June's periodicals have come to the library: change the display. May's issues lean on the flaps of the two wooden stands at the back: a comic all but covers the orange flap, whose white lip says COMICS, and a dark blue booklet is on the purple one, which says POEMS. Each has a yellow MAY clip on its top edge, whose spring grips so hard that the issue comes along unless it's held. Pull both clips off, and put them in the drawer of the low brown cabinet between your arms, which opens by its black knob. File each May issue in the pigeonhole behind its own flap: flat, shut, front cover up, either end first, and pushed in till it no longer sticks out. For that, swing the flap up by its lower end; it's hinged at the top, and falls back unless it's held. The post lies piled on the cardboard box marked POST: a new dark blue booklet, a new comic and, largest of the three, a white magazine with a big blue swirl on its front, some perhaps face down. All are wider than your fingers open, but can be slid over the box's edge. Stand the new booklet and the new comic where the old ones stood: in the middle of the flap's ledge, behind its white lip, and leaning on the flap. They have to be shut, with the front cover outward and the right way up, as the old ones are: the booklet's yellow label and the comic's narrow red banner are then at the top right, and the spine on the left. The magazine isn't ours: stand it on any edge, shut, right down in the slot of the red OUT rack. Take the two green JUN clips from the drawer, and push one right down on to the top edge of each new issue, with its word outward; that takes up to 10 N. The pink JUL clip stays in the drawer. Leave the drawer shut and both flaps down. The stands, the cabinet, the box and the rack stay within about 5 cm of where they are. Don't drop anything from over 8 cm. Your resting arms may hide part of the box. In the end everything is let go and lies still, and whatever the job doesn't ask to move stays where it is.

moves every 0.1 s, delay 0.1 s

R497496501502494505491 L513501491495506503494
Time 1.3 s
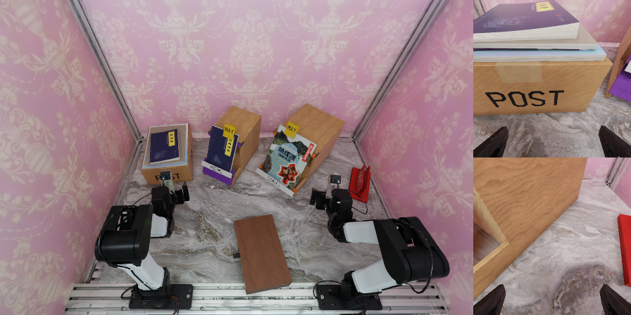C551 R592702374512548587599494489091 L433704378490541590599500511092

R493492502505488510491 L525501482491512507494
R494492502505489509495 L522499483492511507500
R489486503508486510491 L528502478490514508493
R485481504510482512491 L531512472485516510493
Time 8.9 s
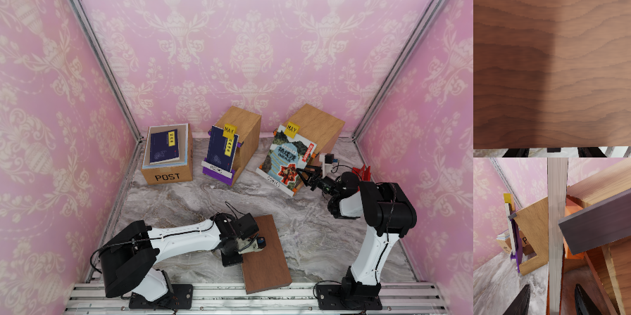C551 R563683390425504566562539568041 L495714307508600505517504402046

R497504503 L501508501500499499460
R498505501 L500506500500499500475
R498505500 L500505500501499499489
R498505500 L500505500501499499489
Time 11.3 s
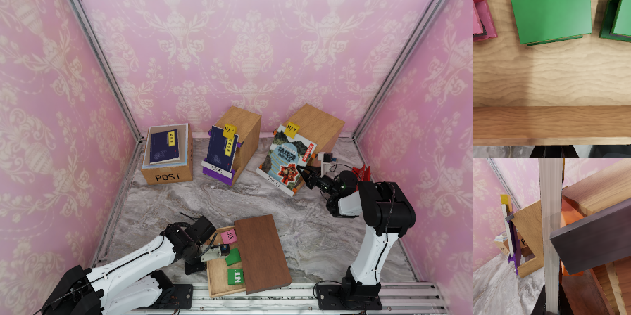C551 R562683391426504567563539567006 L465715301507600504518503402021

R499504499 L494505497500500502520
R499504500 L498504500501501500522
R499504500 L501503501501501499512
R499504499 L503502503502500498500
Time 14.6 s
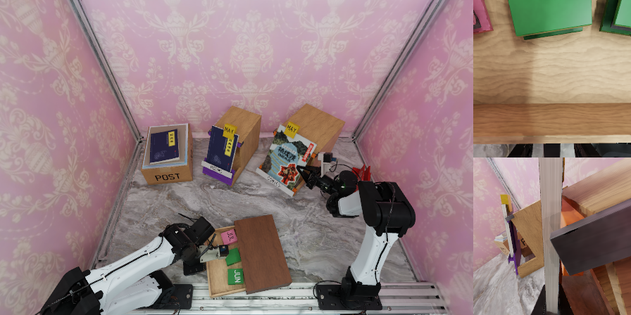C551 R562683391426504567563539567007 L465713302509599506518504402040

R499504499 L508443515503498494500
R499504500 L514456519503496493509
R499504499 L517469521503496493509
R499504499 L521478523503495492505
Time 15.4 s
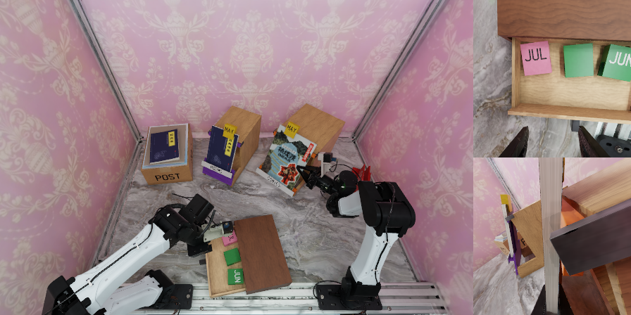C551 R562683391426504567563539567007 L475693314523596516526510404053

R499504499 L528479533508493488500
R499504500 L528479534508493487500
R499504500 L529478537508492486500
R499504500 L533475542509492485500
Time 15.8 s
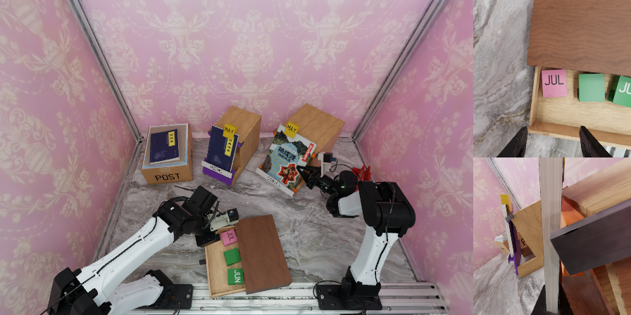C551 R562683391426504567563539567007 L482689322532592523532513406053

R499504499 L529477536508493487500
R499504499 L529475537509493486508
R499504500 L530474539509493485508
R499504500 L533472544510492484505
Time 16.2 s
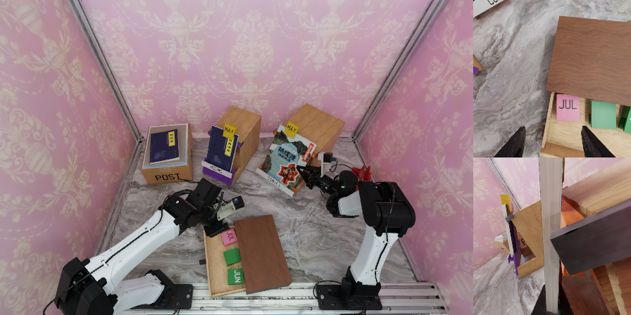C551 R562683391426504567563539567007 L489686331539587531539514409061

R499504500 L529475538509493486500
R499504499 L529474538509493485500
R499504500 L530472540510493485500
R499504500 L534469545510492483500
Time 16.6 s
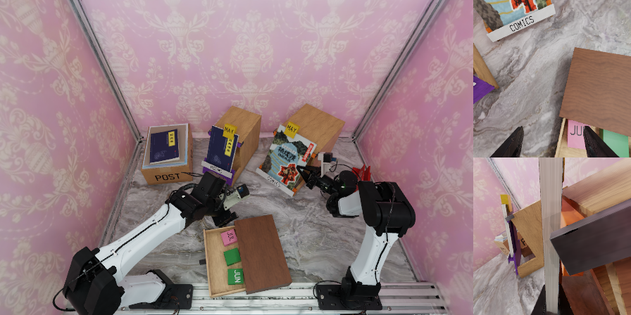C551 R562683391426504567563539567007 L496682340546580538545515412061

R499504500 L528472539509493485500
R499504499 L528470539510493485508
R499504500 L529469541510493484508
R499504499 L533467546511492483500
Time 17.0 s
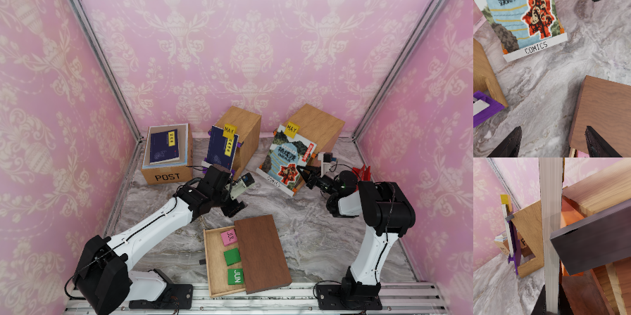C551 R562683391426504567563539567007 L504678349552573545551515416069

R499504500 L528470539510493485500
R499504500 L527469539511493484500
R499504499 L528466541511493484500
R499504500 L532464546512492482500
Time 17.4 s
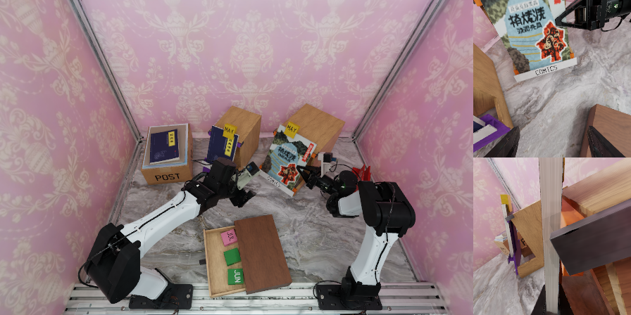C551 R562683391426504567563539567007 L511675359557564551557514419069

R499504500 L527468539511493485500
R499504500 L526467539511492484500
R499504499 L526466542512491484500
R499504499 L530463547513491482500
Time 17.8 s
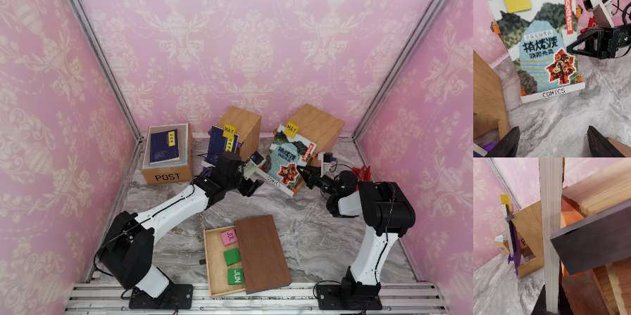C551 R562683391426504567563539567007 L518670369561554558563511423069

R499504500 L525467538511492485500
R499504500 L525467537511493484500
R499504499 L527465538512492483500
R499504500 L531464543513492482500
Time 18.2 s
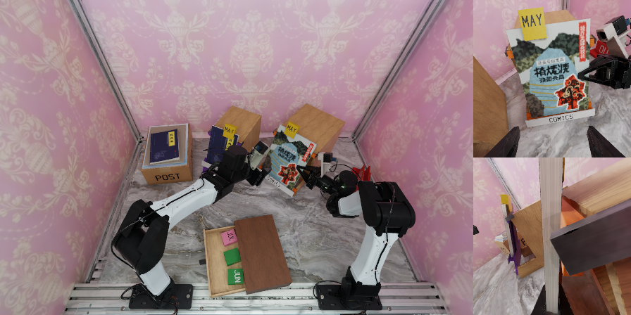C551 R562683391426504567563539567007 L525666379563543564568509427069

R499504500 L525469535511493484500
R499504500 L524469535511493484500
R499504499 L525467536511492484500
R499504499 L528467539511492484500
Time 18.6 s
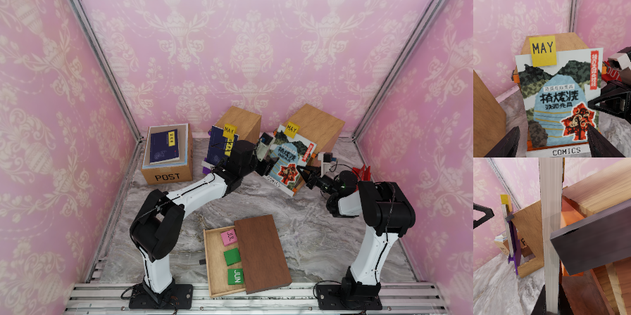C551 R562683391426504567563539567007 L533662389564531570572506431069

R499504499 L524472533510493486500
R499504500 L519478528508495488500
R499504500 L516481524506495490500
R499504499 L515483522505496492500
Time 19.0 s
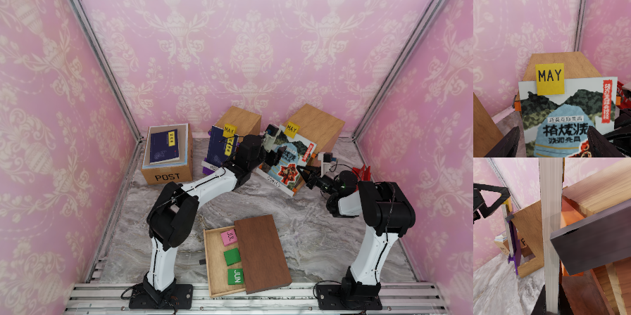C551 R562683391426504567563539567007 L539659398564522573575504434069

R499504499 L514485519505496493500
R499504499 L512488515504497494500
R499504500 L511491513503497495500
R499504500 L510491512503497495500
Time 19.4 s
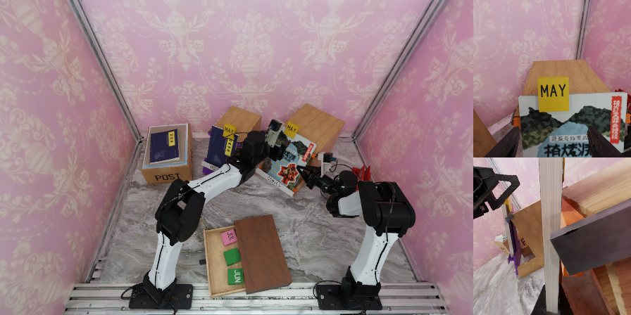C551 R562683391426504567563539567007 L542658402564519574575503434069

R499504500 L510491512503497495500
R499504499 L509493512503497496500
R499504500 L509495511502497496500
R499504500 L507496508502497497500
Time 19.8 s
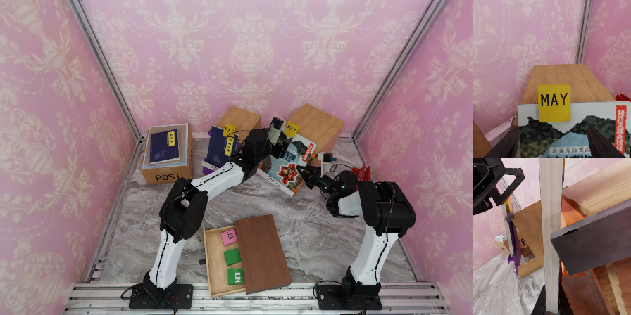C551 R562683391426504567563539567007 L544656404564517575576503435069

R499504499 L505496506502497497500
R499504499 L504496505501498497500
R499504499 L504496505501498497500
R499504500 L504496505501498497500
R499504499 L504497505501498497500
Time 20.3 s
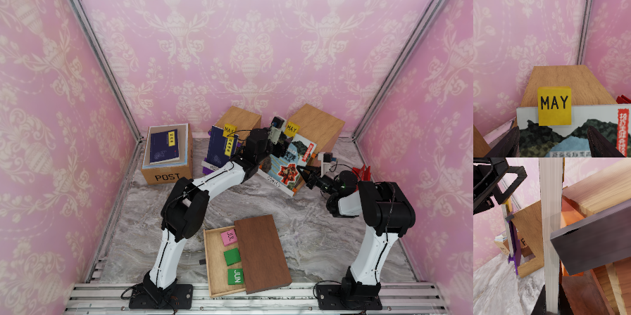C551 R562683391426504567563539567007 L545656405564517575576503435069

R499504499 L504497505501498497500
R499504499 L504497505501498497500
R499504499 L504497505501498497500
R499504500 L504497505501498497500
R499504500 L503498504501498498500
R499504499 L502497502
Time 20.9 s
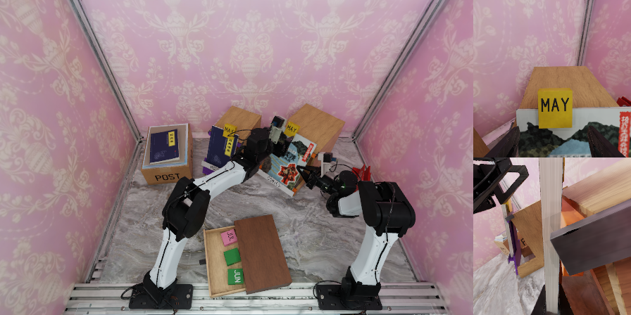C551 R562683391426504567563539567007 L545657405563517576577502436069

R499504499 L500495501
R499504499 L500494501
R499504500 L500494501
R499504500 L500494501
R499504499 L500494501
R499504499 L500494501
R499504500 L500494501
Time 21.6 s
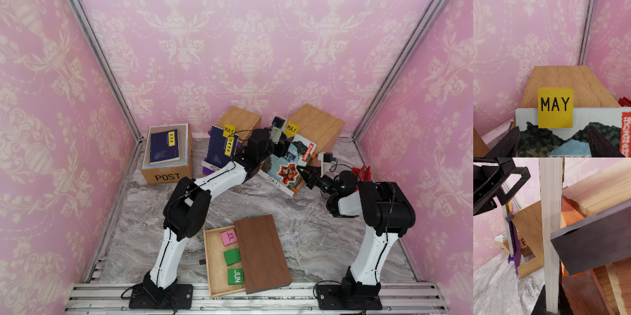C551 R562683391426504567563539567007 L546657406563516576577501436069

R499504500 L500495500
R499504500 L500497500
R499504500
R499504499
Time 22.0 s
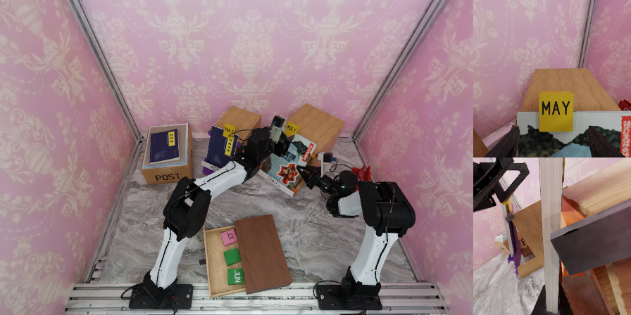C551 R562683391426504567563539567007 L546655406563515577577502436069

R499504499
R499504499 L508501507
R499504499 L515502514
R499504500 L514504513
R499504500 L513512512498500502500
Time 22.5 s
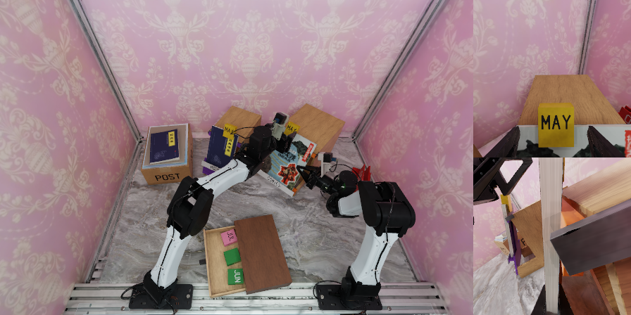C551 R562683391426504567563539567007 L549652410563510577577502436069

R499504499 L511516511496500503500
R499504499 L512513512497500503500
R499504499 L511513510496500503500
R499504500 L509514508496500504500
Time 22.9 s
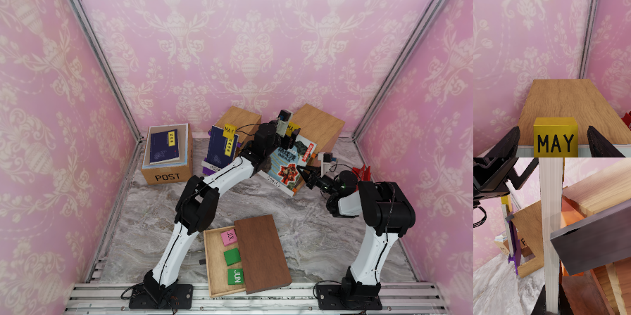C551 R562683391426504567563539567007 L553653413563510577577501437069

R499504499 L507514506496500504500
R499504499 L505515504496500504500
R499504499 L504515504496500504500
R499504499 L505515505496500503500
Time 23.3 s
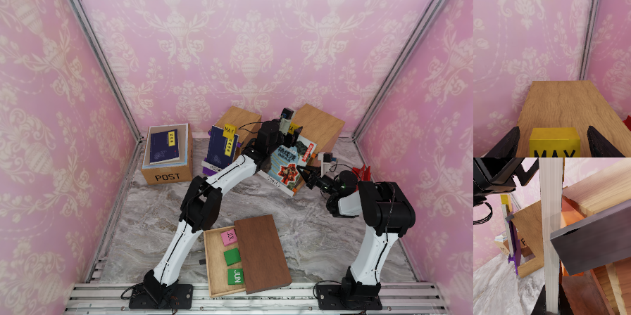C551 R562683391426504567563539567007 L555653415563510577577501437069

R499504500 L504513504497500503500
R499504499 L503514502496501503500
R499504499 L501514500496501504500
R499504499 L501510499497501503460
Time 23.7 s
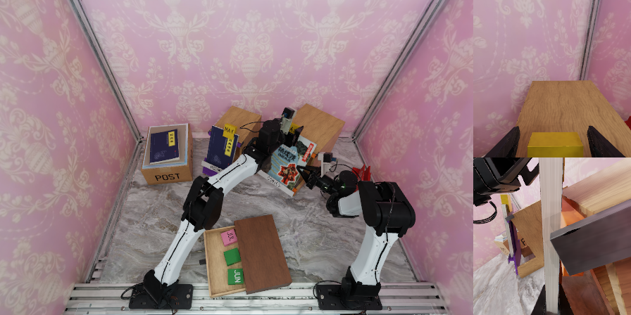C551 R562683391426504567563539567007 L556654416563511577577501437069

R499504499 L500508499497501503460
R499504499 L500507499497501503460
R499504500 L500508499497500503460
R499504499 L500507499498500503460
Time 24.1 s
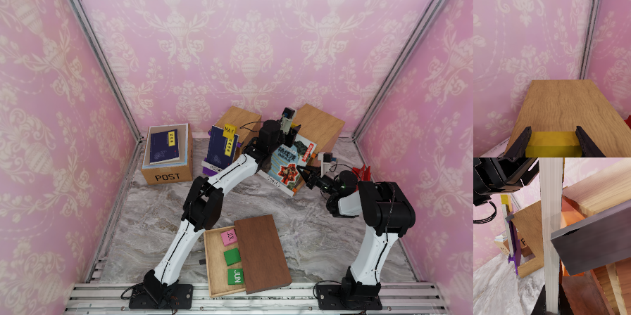C551 R562683391426504567563539567007 L556654416563511577577501436046

R499504499 L500507499498500502460
R499504500 L500507499498500502490
R499504500 L500507499498500502490
R499504500 L500507499498500502490
R499504499 L500507499498500502490
R499504499 L500507499498500502490
R499504500 L500507499498500502490
R499504499 L500507499498500502490
R499504500 L500507499498500502490
R499504500 L500507499498500502490
R499504499 L500507499498501502490
R499504499 L500507499498501502490
R499504499 L500507499498501502490
R499504499 L500507499498501502490
R499504500 L500507499498501502490
R499504499 L500507500498500502490
R499504500 L500507500
R499504499 L500507500
R499504500 L500506500
R499504500 L500507500
R499504500 L500506499
R499504499 L500506499
R498508497497499500494 L498493498501500500490
R496512495494498500494 L497480496503500497490
R497512495494498500494 L497481496503500497490
R497511496495498500494 L497481496503500497490
R497512495494498500494 L497482496503500497490
R497512496494498500494 L497481496503500497490
R495517493492497501494 L497482497503500497490
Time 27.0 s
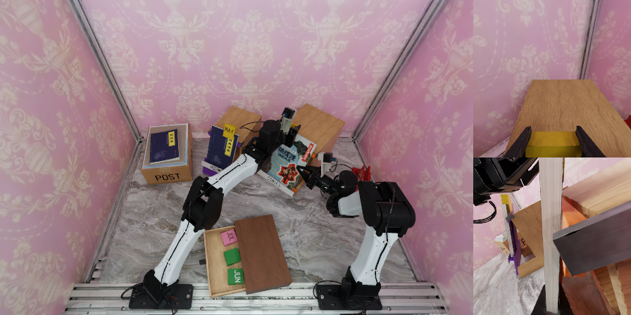C551 R562683391426504567563539567007 L556654416563511577577501437046

R493523490489495501494 L497482497503500497490
R492527488486494501494 L496473496505500496490
R491531487485494501494 L496466495507500494490
R491533486484494501494 L495460494508500493490
R491533485484494501494 L495460494508500493490
R491532486484494501494 L495456494509500493490
R491533486484494501494 L495453494510500492490
